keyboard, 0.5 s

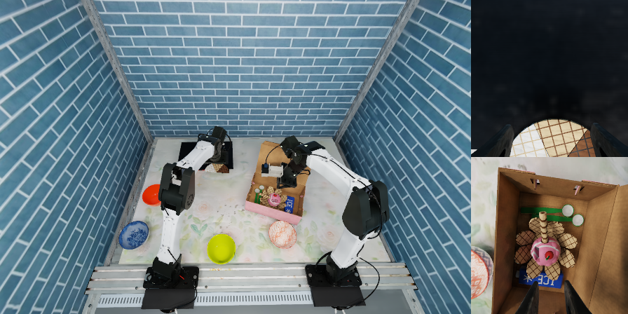R 198 736 462, -28 96 4, 14 0 99, 27. L -93 790 635, -4 91 40, 100 2 3, 80. Camera 889, 1 77 64, 100 -1 0

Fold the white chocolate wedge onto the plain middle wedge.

L> a2 r14 s47 i2 x24
